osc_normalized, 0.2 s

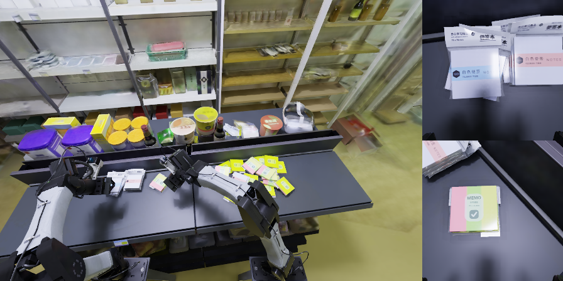R 350 128 130, 34 55 -76, 85 -52 0, 92. L 292 427 161, 48 0 -87, 0 -100 0, 90. Camera -48 -52 854, 65 0 -76, -1 -100 -1

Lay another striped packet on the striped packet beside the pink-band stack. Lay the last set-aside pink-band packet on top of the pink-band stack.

[-0.014, -0.052, 0.030, 0.000, 0.000, 0.000, -1.00, 0.000, 0.000, 0.000, 0.000, 0.000, 0.000, -0.96]
